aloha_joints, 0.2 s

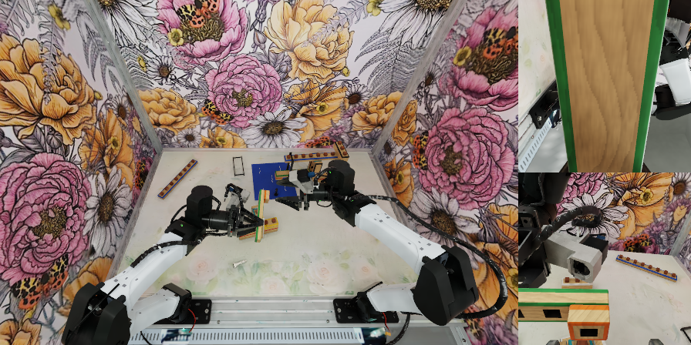R joints 25 78 56 6 -56 -24, 283 -18 286, 13 98 -16, 98 -10 18, 54. L joints -25 63 38 5 67 -65, 187 48 252, -6 -99 -13, -11 -12 99, 31. Camera -124 54 866, 64 -1 -77, -1 -100 1
[-0.433, 1.098, 0.659, 0.085, 1.172, -1.137, 0.34, 0.436, 1.364, 0.981, 0.105, -0.985, -0.416, 0.59]

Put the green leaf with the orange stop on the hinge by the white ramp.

[-0.434, 1.094, 0.663, 0.111, 1.171, -1.142, 0.00, 0.403, 1.349, 0.960, 0.028, -1.038, -0.463, 0.58]
